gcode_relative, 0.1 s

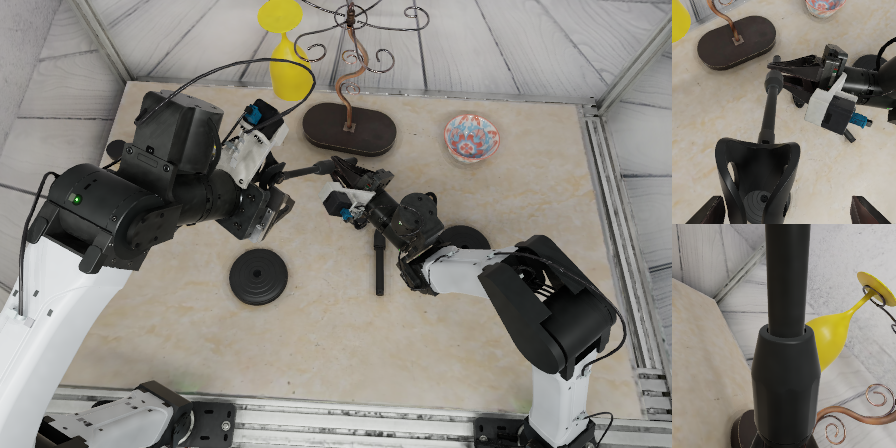R 425 55 183, 68 72 9, 44 -51 73, 16. L 292 144 324, 50 -41 -76, -59 -81 5, 71. Camera 15 41 829, 42 1 -91, 5 -100 1

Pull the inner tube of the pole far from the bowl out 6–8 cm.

T1 G91 G1 X0.5 Y-0.1 Z0.0 A0.0 B0.0 C0.0 S0.0
T2 G91 G1 X-4.1 Y3.1 Z4.1 A0.0 B0.0 C0.0 S71.6
